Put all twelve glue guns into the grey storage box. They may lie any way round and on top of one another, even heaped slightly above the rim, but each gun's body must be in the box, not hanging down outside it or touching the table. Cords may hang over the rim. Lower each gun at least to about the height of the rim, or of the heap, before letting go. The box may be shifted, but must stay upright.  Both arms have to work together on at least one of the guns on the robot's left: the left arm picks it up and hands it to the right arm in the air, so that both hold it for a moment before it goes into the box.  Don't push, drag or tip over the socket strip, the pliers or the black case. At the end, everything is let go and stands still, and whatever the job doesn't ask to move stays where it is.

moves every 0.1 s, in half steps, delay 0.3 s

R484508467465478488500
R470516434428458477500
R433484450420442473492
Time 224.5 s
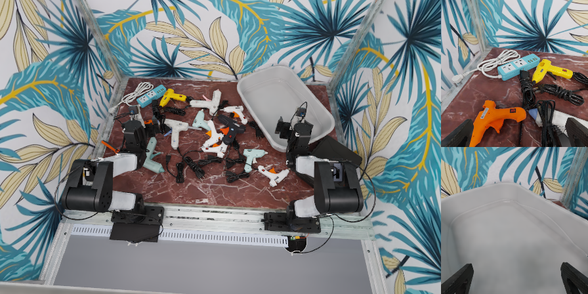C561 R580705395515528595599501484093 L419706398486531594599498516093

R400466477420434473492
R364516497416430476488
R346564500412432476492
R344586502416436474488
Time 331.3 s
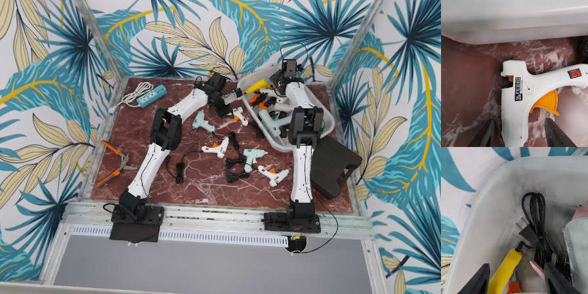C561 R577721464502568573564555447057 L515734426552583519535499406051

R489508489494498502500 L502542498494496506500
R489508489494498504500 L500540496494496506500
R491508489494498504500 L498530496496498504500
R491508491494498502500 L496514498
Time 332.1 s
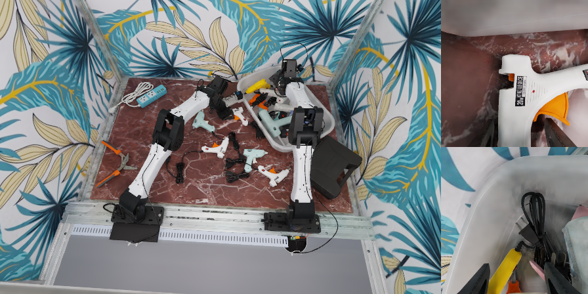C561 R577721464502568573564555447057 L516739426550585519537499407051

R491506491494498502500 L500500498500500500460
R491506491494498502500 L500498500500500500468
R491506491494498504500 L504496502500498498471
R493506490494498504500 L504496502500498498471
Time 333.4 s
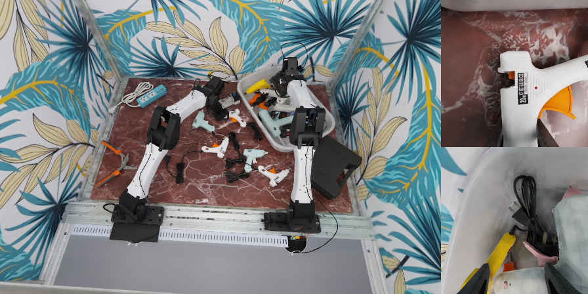C561 R575719456498576565564551443058 L510735421547587515539495408029

R418310443550480529500 L498236468457448419490
R406326442552476531500 L504212464450444409490
R396336441552474533500 L509212455444446408490
R396336441552474535500 L506240435434452414490
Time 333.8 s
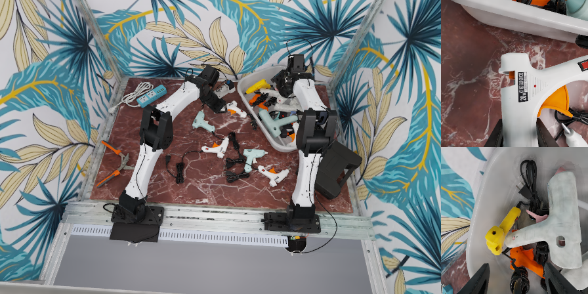C561 R570705442489575565563556446058 L507718418553584513556477420030

R400330441552474535500 L492306416417460431490
R402326440552474535500 L482364405402464444490
R402328436550472535500 L474400404393468457490
R401334430548472535500 L465410400389470463490
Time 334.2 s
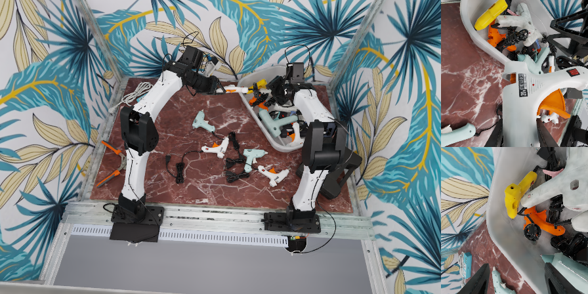C561 R557697426472569567560567456058 L506683413576563514561437453029

R401340426545470537500 L465408394390472469490
R403342422543470537500 L462404388390474471490
R404344420543470537500 L462404384390476473490
R404344416540470535500 L460410384388478475490
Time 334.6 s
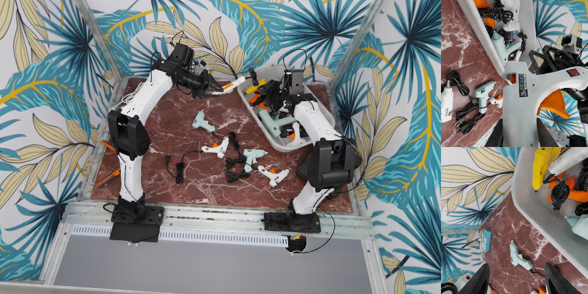C561 R544686412456559568555577468058 L503674402585552502552415506029

R406348416540470535500 L460418388390480479490
R410348416540470535500 L461422394395484481490
R421360423538472532500 L466430406413488484490
R431366430536474530500 L468436418429492485490
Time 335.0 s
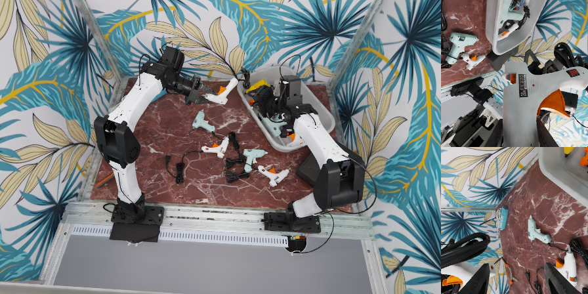C561 R533677399443550565549584478058 L498667390590544491541426553029

R453382457534482526500 L476446439455496487490
R472398478532488522500 L483452457475500488490
R485408491529494518500 L488458471489502489490
R488410495529494516500 L490464475495504488490
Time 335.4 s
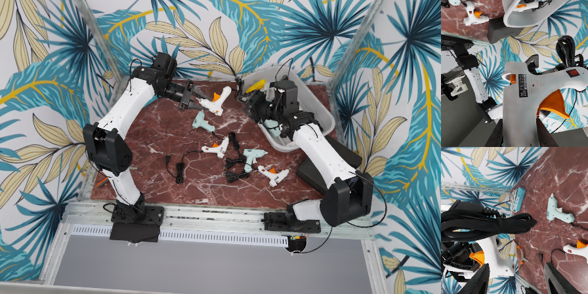C561 R520668385429540558542590489058 L493661377593534483531460586029

R488410495529496516500 L488464477497504488490
R488410495531496516500 L488464477499504488490
R488414497529496514500 L491468479501504490490
R490428501525496512500 L495476482501504492490
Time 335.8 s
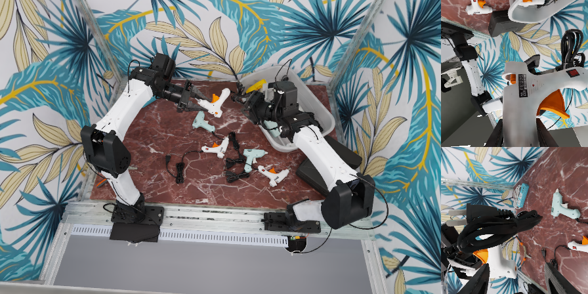C561 R519667384427539557540591489058 L493660376593532482529466590029

R494450506519498509500 L499488490
R497466508514500505500
R498476506510500503500 L500504504
R500486504 L500506504
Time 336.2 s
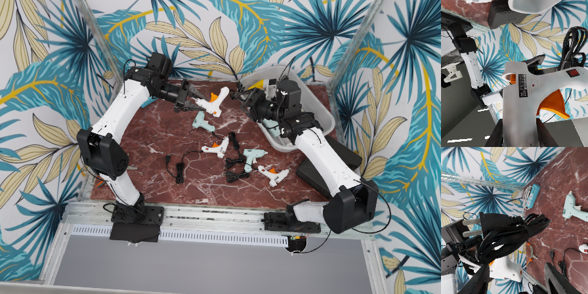C561 R518659382425531558536593497058 L492655373594527480529466590029

R500494502 L500506506
L500506506
L500506506
L500504506
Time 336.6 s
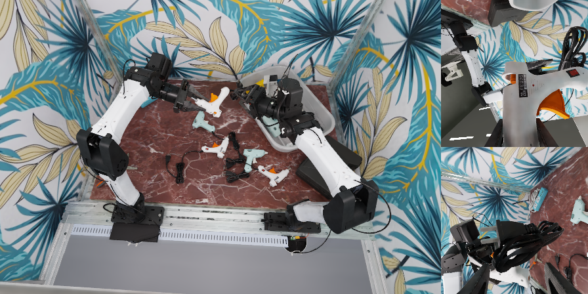C561 R517656383424526560534594502058 L492655372594526479529465589029

L502504506
L502504504
L502504504
L502504504
L502504504
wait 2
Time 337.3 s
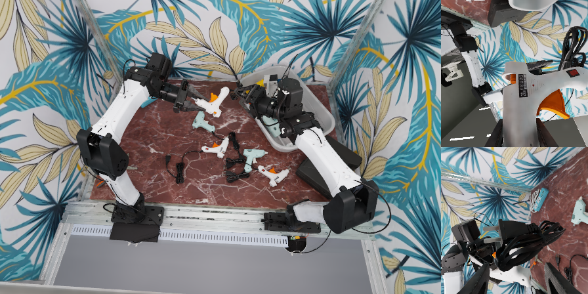C561 R517655383424525560534594503058 L491655372594526480529465589029

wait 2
R500526494479502479500
R497552488461504458500
R480536495458502449500
R470532504460500445500
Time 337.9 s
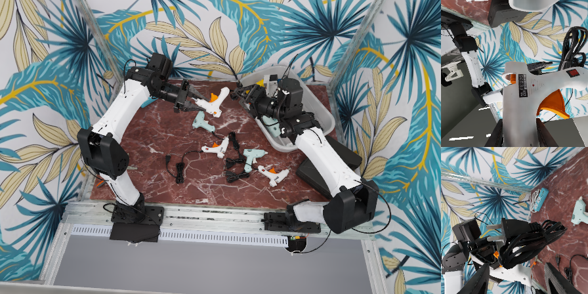C561 R517655383424525560534594503058 L492655373594527479529466589029

R463532518469500450500
R462536527477500457500
R470558524482500467500
R475572522484502477500
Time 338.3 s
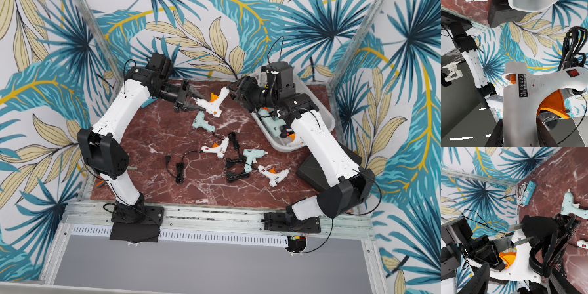C561 R511651384429545553550586493058 L492655373594526480529465589029

R485574517487502483500
R485562517489502487500
R489550513493502490500
R493540511493502492500
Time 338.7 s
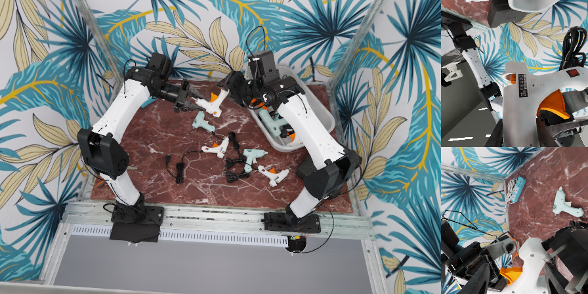C561 R504654388434557549560579488058 L492655373594527480529466589029

R499530508495502492500
R499528508496502494500
R499528508496502494500
R499528508496502494500
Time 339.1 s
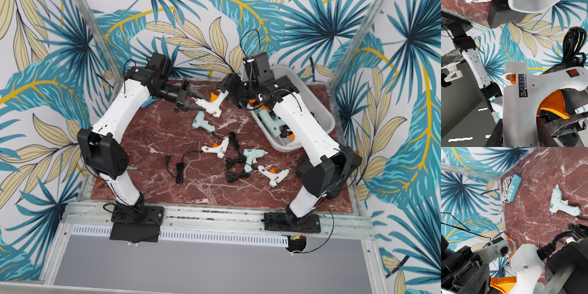C561 R503657388435560547562577487058 L492656373594527480529466589029

R499526508496502494500
R500522506
R500514502
R502508498
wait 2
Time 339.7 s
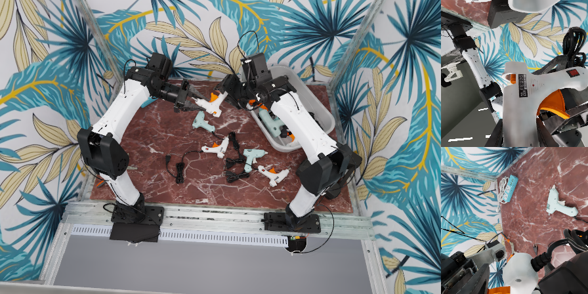C561 R502660390437562547563576485058 L492656373594527480529466589029

hold
R500496500
R500496500
R500496498
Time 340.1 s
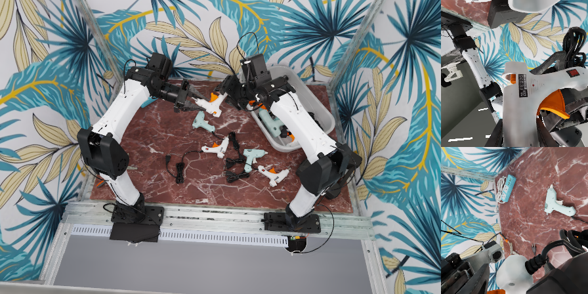C561 R503662390438563547564575484058 L492656373594527480529466589029

R500496500
R500496500
hold
R500496500
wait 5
R500496500502500500460
R500496500502500500460
R500496500502500500460
R502500500500502500472
R502500500500502500472
R502500500500502500472
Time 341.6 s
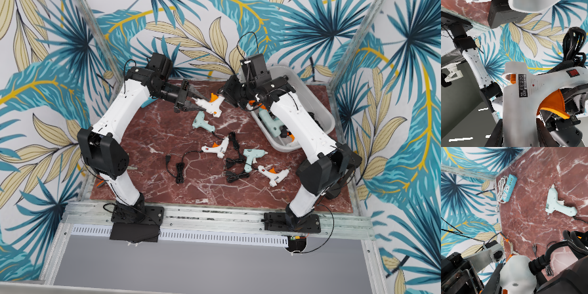C561 R502661390437562547564576485028 L492656373594527480529466589029

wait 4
L500498500500500500530
L500498500500500500530
L500498500500500500525
R498496496
R498494496 L498504502
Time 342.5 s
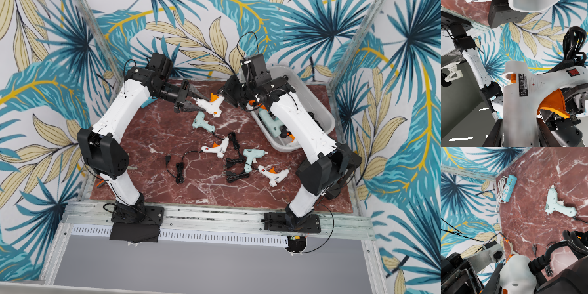C561 R503661390438563547564575485028 L492655373594526480529465589045

R496494496 L498504502
R533490484502504496490 L469518516512492505500
R572486471505510492490 L438532528522486507500
R621492478511512479490 L399546543547480511500
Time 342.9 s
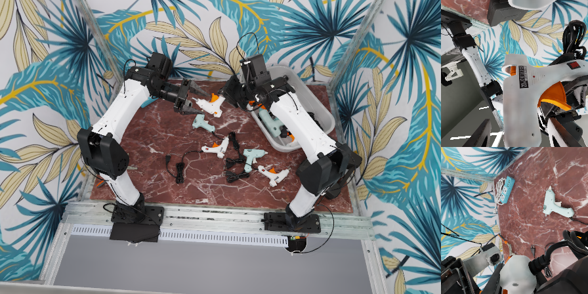C561 R503662390439563548565575484028 L492655373594526479529465589057

R652498496518510469490 L377556544565478518500
R662522529517504457490 L384550532584486526500
R655554546513496449490 L399544521596494534500
R648574552504490444490 L417540512603504543500
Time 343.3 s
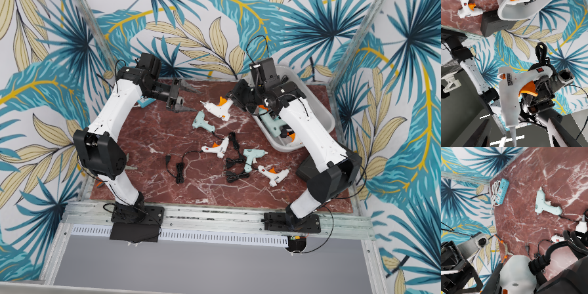C561 R514660386443564551567573482028 L482657379596528491522452585057

R646584554500484442490 L424542509605508547500
R644586555496482442490 L427540515606510553500
R646580554494480444490 L427540517604510557500
R646568554493476448490 L427536521602512563500
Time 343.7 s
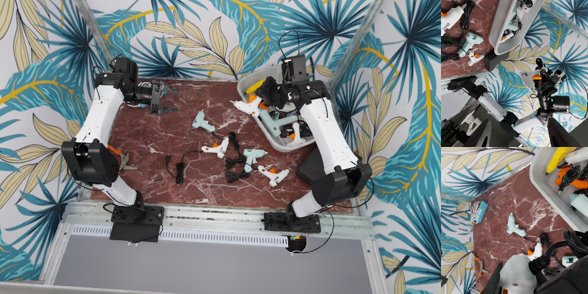C561 R540664393461570559580558484028 L466662382591539511526422557057

R646558554491474451490 L427534521603512567500
R646558552487472455490 L423532523599514574500
R645564546483472457490 L422532525597514578500
R647570546479472459490 L418530530594514582500
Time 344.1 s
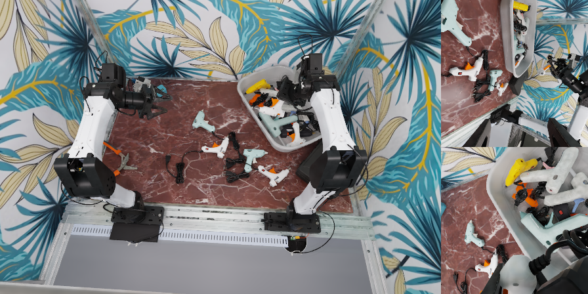C561 R564677401477581554592536485028 L456665382582550529548413513057

R649572546477474459490 L416530528590512586500
R634590549473474460490 L416528526582512589500
R619610548471474460490 L417524524576510589500
R577638537464472464490 L427522521561508578500
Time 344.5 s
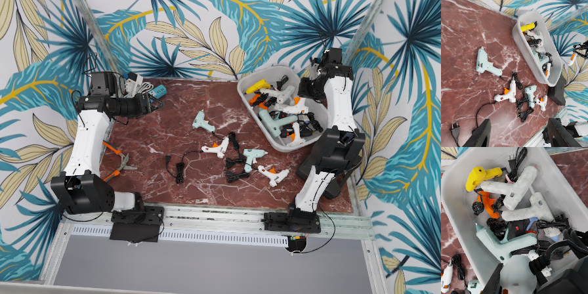C561 R586684410489587549598517491028 L448668383569556546570432477057

R544656525460472467490 L437524514549504567500
R515640511462474474490 L453518515533500546500
R498614504469478482490 L467512514522498531500
R496564502483484487490 L475506516513496519500
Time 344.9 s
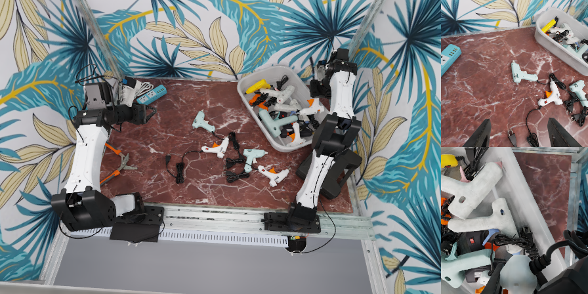C561 R607701420504593537600496500028 L437672383550559563585479452057

R504530502491492493490 L481506515509494513500
R508520499494496496490 L483508511507494510500
R506520496492496499490 L485508511505494508500
R506520496492498499490 L486506507502494506500
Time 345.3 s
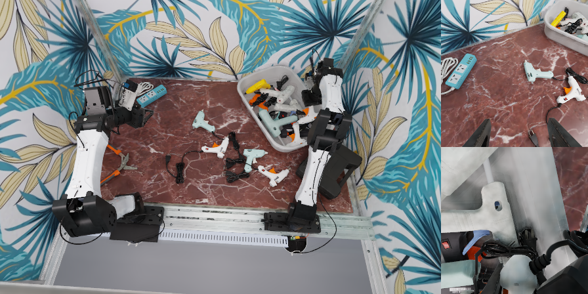C561 R606716422508596525599488511028 L435673384544558568586494449057

R506520496494498498490 L490500505502496504500
R504520494492498501490 L494500502
R502518494494498500490
R502514494
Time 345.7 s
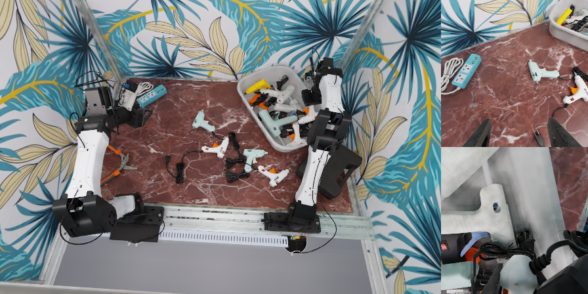C561 R607716422510596526598487512028 L433674385541559570587498450057

R502508496
R500508496
R500508496
R500506496
